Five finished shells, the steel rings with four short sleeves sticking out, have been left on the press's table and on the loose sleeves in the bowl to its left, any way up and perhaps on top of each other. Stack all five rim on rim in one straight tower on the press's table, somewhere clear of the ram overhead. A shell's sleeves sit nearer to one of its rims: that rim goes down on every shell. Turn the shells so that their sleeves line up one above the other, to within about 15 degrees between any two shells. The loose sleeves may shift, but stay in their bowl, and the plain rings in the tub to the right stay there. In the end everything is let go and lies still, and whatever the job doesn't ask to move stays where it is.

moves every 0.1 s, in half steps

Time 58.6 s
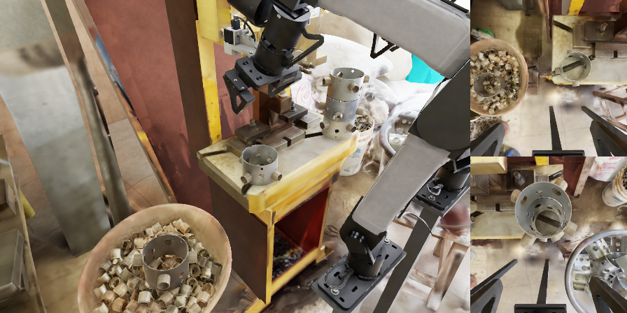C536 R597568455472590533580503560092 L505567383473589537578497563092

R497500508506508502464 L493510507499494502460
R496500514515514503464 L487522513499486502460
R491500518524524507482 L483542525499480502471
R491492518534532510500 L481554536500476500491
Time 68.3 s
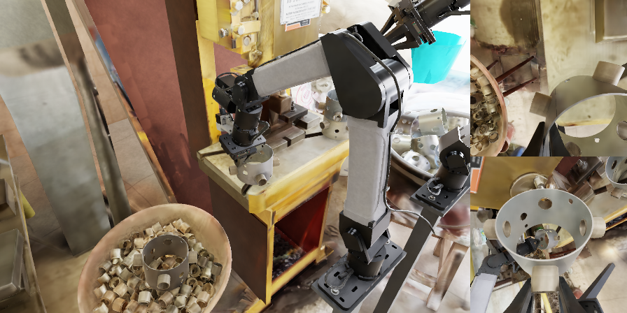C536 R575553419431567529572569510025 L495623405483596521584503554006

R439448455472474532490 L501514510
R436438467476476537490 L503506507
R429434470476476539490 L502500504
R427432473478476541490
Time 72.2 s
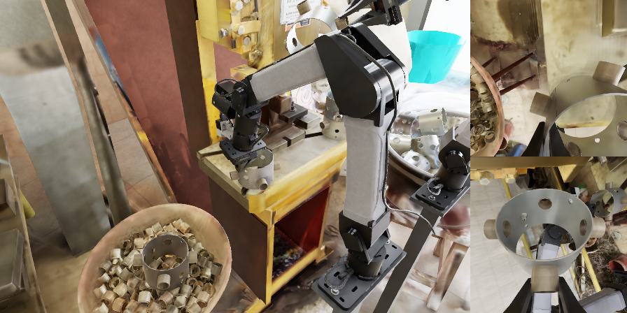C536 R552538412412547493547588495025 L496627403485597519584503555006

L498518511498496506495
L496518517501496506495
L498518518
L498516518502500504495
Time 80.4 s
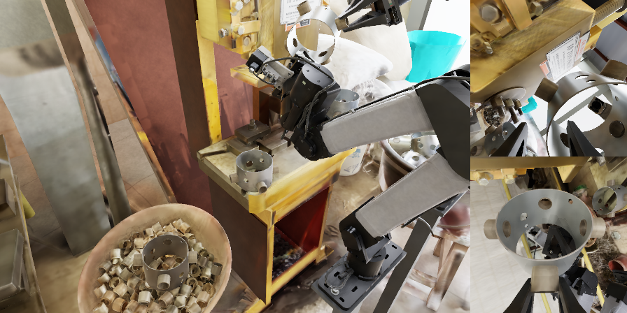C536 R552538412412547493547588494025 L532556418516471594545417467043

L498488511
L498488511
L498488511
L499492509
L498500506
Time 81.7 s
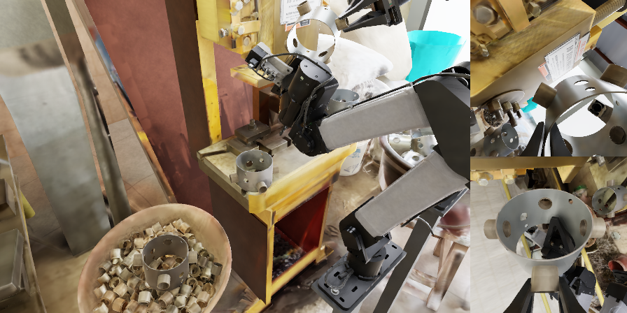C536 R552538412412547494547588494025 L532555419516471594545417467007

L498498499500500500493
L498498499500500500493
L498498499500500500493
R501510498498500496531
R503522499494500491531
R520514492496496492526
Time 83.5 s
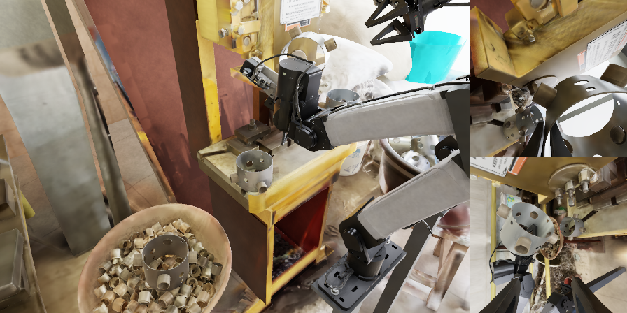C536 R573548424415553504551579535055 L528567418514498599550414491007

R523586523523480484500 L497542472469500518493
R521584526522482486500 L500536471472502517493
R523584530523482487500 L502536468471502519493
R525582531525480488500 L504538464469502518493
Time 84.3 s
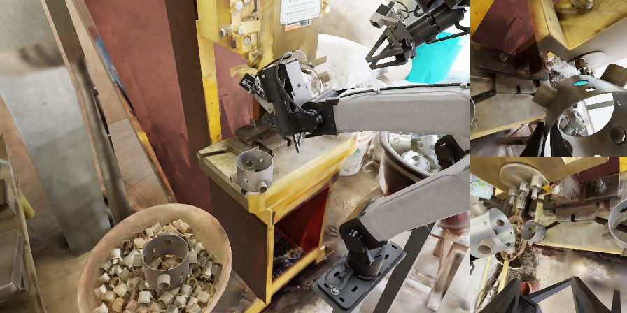C536 R582570436422562513554556563055 L525582410509533594559422522007

R529582529517484485500 L496536466467500514493
R529584529517484485500 L494540470465502513493
R527584525513486484500 L493538474467502509493
R530590527508488484500 L493542478463504509493
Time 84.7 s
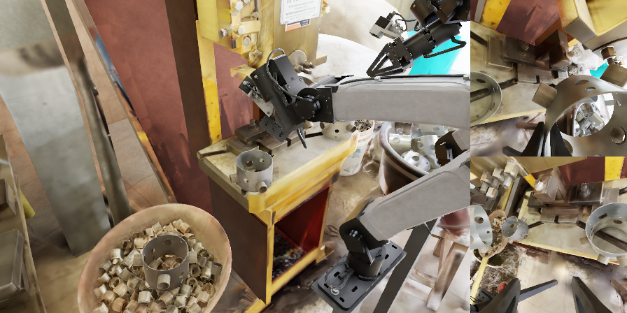C536 R586579442425563517553543573055 L523588406505550587564432536007

R531594530508488481500 L494542479461504508493
R528586523501490484500 L498530484468506508493
R529586522501490484500 L491528484464506507493
R531584518506490484500 L484530484458504508493
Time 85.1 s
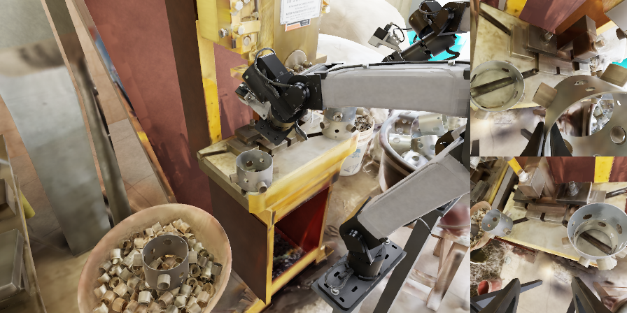C536 R590588447427566521552533579055 L519594404501566575566443549007

R534588518506490484500 L473530487454504508493
R533588515503488485500 L469532485450502507493
R532580514502490487500 L473532482451502506493
R529578510502490487500 L475532483452502507493
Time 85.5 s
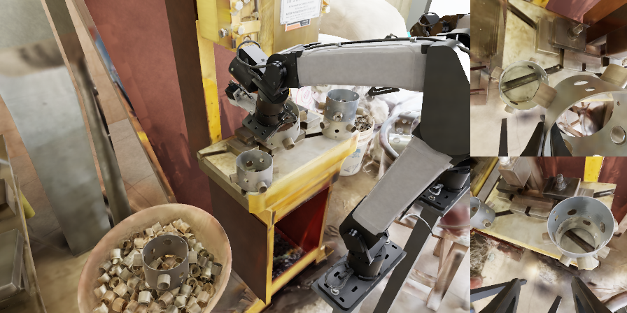C536 R594596452430567525550522584055 L512598403496582557568460562007

R527574506501490488500 L481530482458502506493
R527572503499490490500 L482528483459502504493
R524568499496492492500 L485524483463502502493
R522566496494492491500 L487522484465502503493
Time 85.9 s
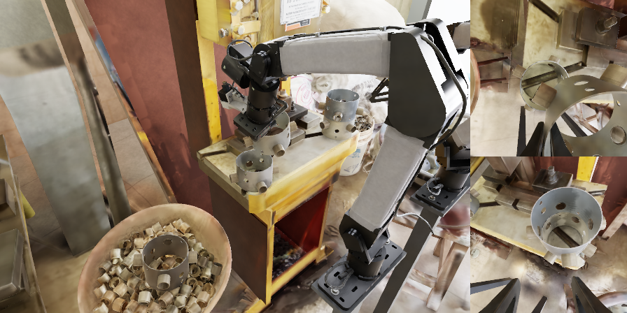C536 R598602455432568528548512587055 L506601403491591540569476569007

R519562493493494493500 L492522483468502501493
R517562492490494493500 L495520482470502502493
R517562489489496495500 L495520482471502500493
R515560488486496496500 L494518484474502499493
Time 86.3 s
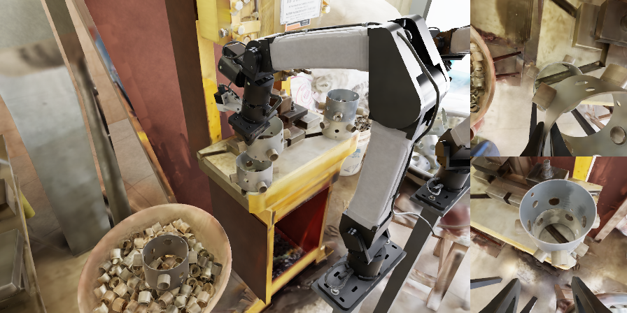C536 R600606457433568531545504589055 L502604402488595528569488571007

R512554489488496497500 L491514489477502502493
R511546491488496497500 L489512491481502504493
R508542488488498497500 L491508492483502503493
R508538488487498498500 L494508494486502503493
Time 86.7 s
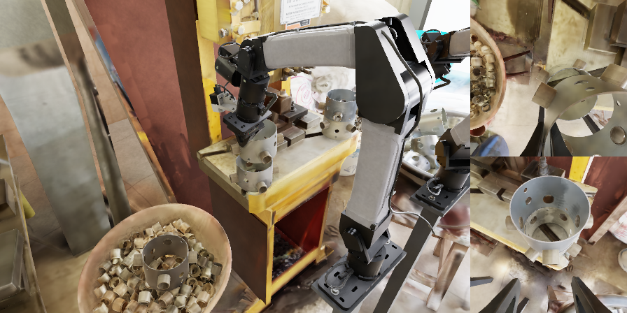C536 R601608460433567533543498590055 L498605402483596522569496573007

R507538490487498498500 L496506495487502501493
R508538491487500498500 L497506498490502501493
R506538487484500499500 L502506497491504499493
R506538487484500499500 L508506496492504497493
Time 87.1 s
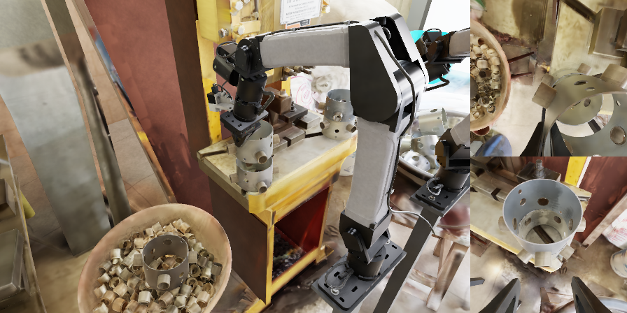C536 R602607462434566536542493590055 L496605403481596520568499573007

R508540488483502501500 L511504498495504497493
R508540484481502499500 L511504498496504495493
R506540480478502500500 L511504498496504495493
R502542475476502501500 L511504498496504495493
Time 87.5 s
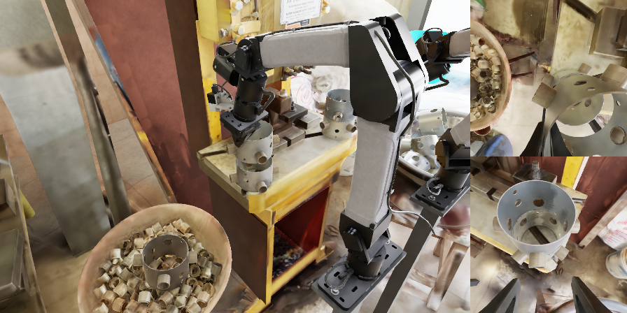C536 R603607464434565538542490590055 L496605403481596519569499573007

R503542473476502501500 L511504498496504495493
R503542473474502502500 L511504498496502495493
R503544473474502502500 L511504495496502495493
R502538475477502502500 L509504494
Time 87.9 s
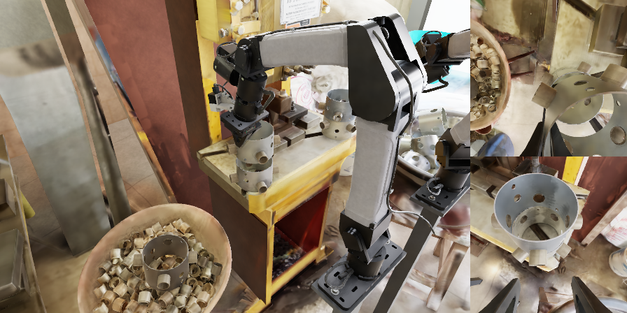C536 R603610463434566536543494590055 L497605402482597518569500572007

R499526476482500502500 L505502496
R499512480487500501500 L504502498
R500506486490500501500
R499504490493500500500
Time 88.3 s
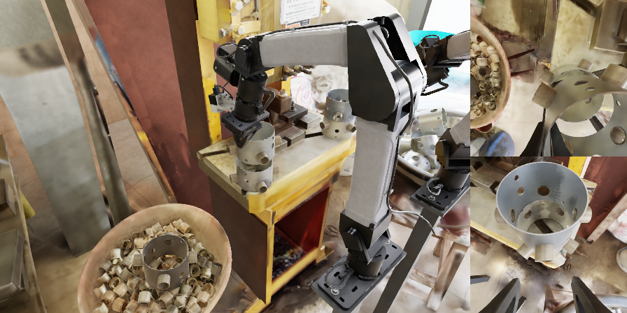C536 R603612461434568533543498590055 L497606402482597517569500572007

R499502494
hold
hold
R499498504
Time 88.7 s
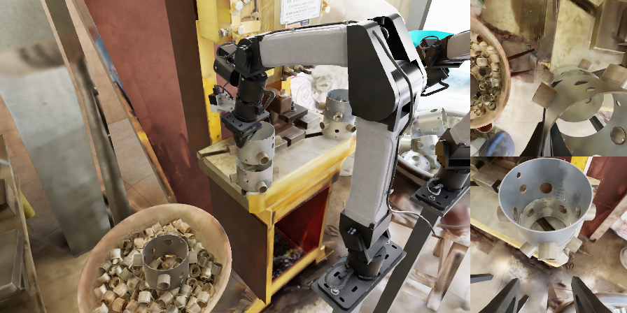C536 R603612460434568531543500590055 L497606402482597517569500572007

R499498504
R499498504
R499496504
R499496504
R501496503
R499496502
R492504509 L496514507501500503493
R482512517 L491526511503500507493
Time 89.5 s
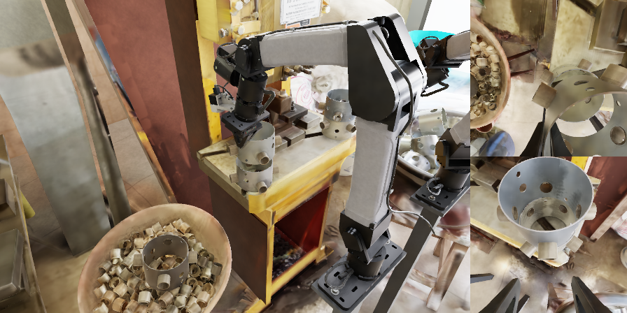C536 R603613460434569531543501590055 L497606402482597518570500572007

R476522522503500499500 L491532511503500507493
R474524528 L493534507
R480522530507500500500 L491522506
R483522525507502500500 L491516503499498504493
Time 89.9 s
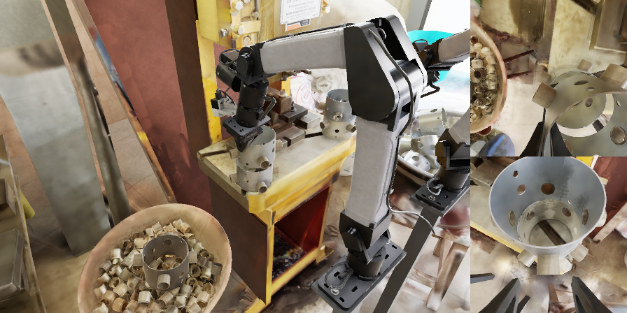C536 R599616462434569529541502591055 L498609403482597518570500571007

R484518521507502500500 L492512502
R484516516507502500500 L494512498
R488512514 L494510498
R491514511504500501500 L494512498
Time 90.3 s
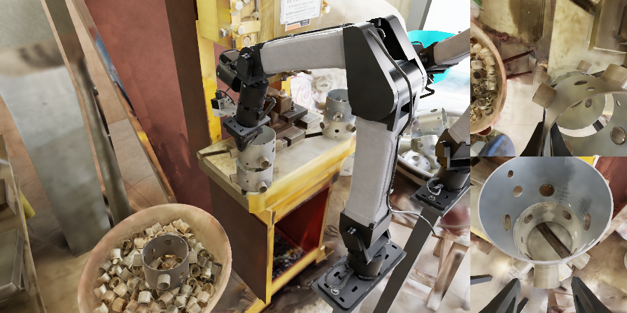C536 R597618464434569529541501591055 L498609403482597518571500571007

R491516506 L492514497
R492514504502500501500 L492516497
R494510501 L493514500
R497508505 L493512500
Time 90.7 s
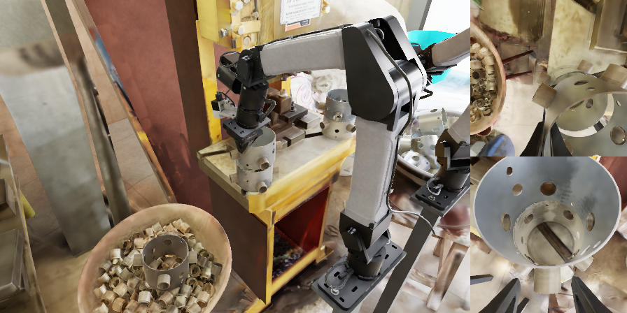C536 R596619464433569528540502591055 L498611403482597518571500571007

R497506505 L494514498
R498506503 L495512497
R498506503 L495510497
R498506503 L494506498
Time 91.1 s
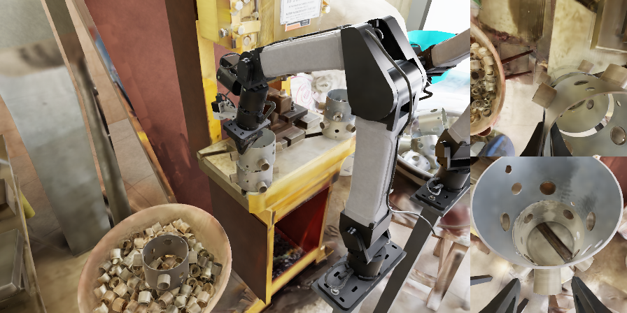C536 R596620464433569529541501591055 L498612403482597518571500571007

R498502503 L494506498
L494506498
L496504499
L496502499
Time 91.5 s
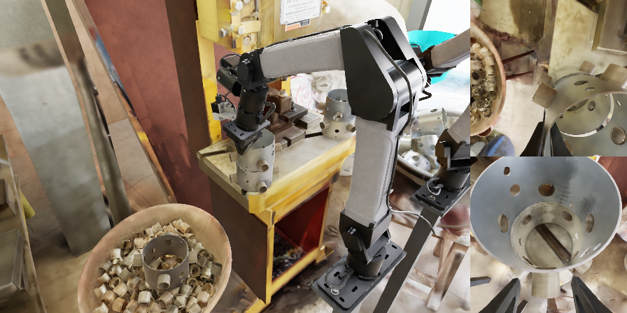C536 R596620464433568530541500591055 L498612403481597518570500571007

hold
hold
hold
hold
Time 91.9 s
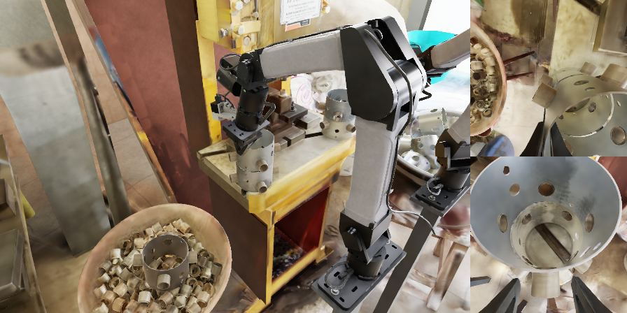C536 R596620464433568530541500591055 L497612403481596518570501572007

R501500498498500499460 L504510491495500497537
R500500500498500499460 L508520484489500495537
R500500500498500499464 L512494482492500494526
R500500500498500499474 L516468479493500496500
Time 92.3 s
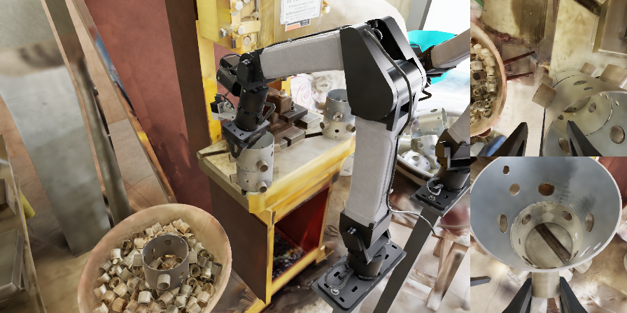C536 R596620464433568530541500591026 L497612403481596518570501572043

R501456491494500498474 L517444468493500496500
R502412482489500498474 L515420459493500496500
R500410493496500499490 L497416443496500495500
R496420502507498504490 L482420426498500492500
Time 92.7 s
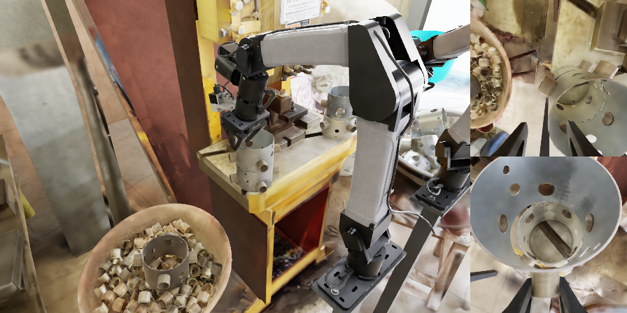C536 R597615463437573526542504591026 L496604401480597517569501573043

R491440506512496508490 L484442427498500492500
R490452508512496508490 L479472431495500489500
R489450512513496509490 L478496435493500488500
R488448514515496510490 L466508436493498488500
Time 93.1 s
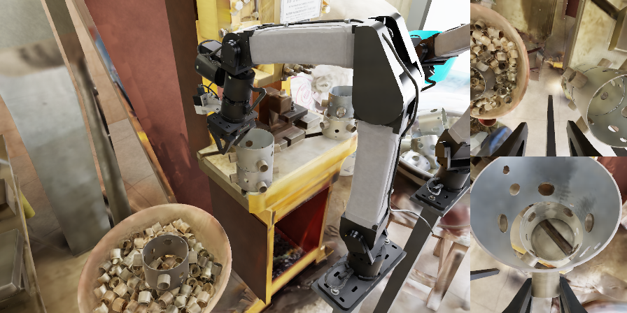C536 R597615462437574525542505590026 L490601392481597515566501576043

R488448514515496510490 L469508446494498491500
R488448514515496510490 L470524451492500490500
R488448514515496510490 L469534453494500491500
R488452514515496510490 L456542444494496491500
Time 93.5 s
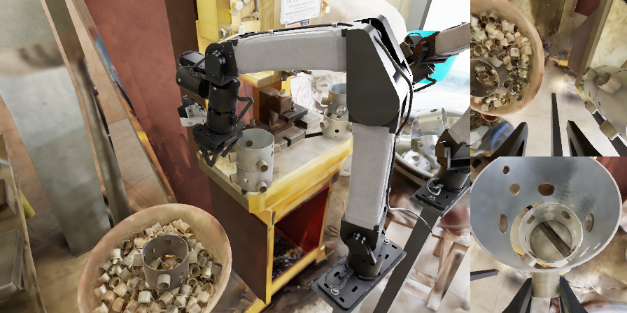C536 R597612463437573527542503591026 L482604383482598511561502579043

R489462509513496509490 L463540454496496492500
R489476502506496509490 L467544449494498491500
R493490500503496507490 L467544445492498490500
R494496501 L466542439492496490500
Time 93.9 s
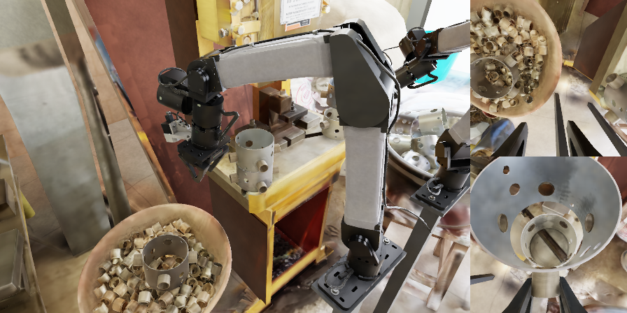C536 R596609464434570529541501591026 L474609375483598508556503583043

R496496502 L461544433492494490500
R498496503 L459540432490494493500
R499496504 L466532443492496494500
R496498492498500499490 L461530443491496496500
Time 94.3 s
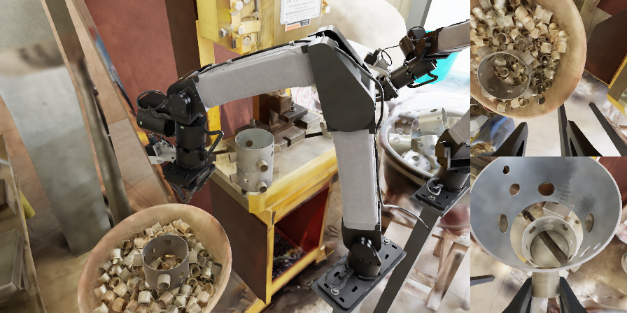C536 R596608464433569529541501591026 L468615367485599505551503586043

R489502476495498497490 L456528440491496499500
R474498456493492496490 L453530433489494498500
R464496438493490493490 L454532431489494498500
R456490432494488494490 L464526442491496499500
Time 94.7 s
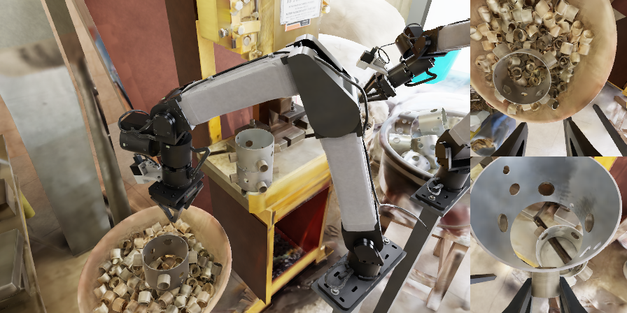C536 R589604459431568525533500594026 L462621358486599501546506588043

R455488434496488492490 L472522452492498497500
R459492442495490489490 L476516460494500498500
R461498443496490488490 L478516461495500497500
R462498446500492486490 L479514462495498497500
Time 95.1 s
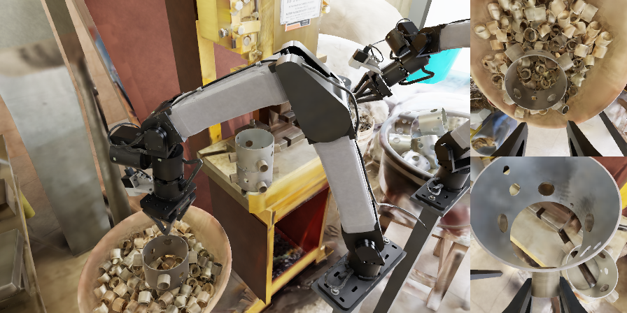C536 R579600447428567516521499598026 L458624353486599499544507589043

R458494448503490488490 L482514462493498496500
R475498469503498488490 L487510470495500497500
R476504472505498489490 L488510471495500497500
R472506467507496490490 L488510471495500497500
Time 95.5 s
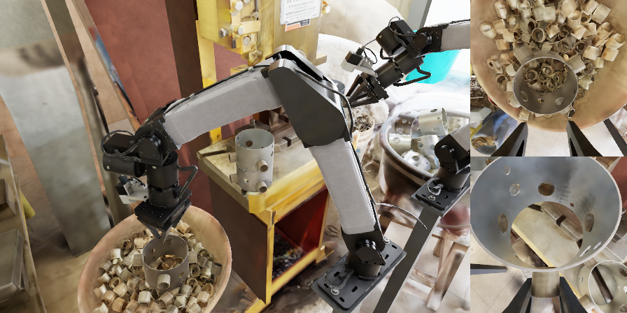C536 R572598438428568508510499599026 L456626350486599498542508590043

R461506457511490491490 L486514467494500494500
R471506471510494492490 L490512472494500494500
R464504486511498495490 L491510470494500494500
R453500495514498497490 L493510471496500495500
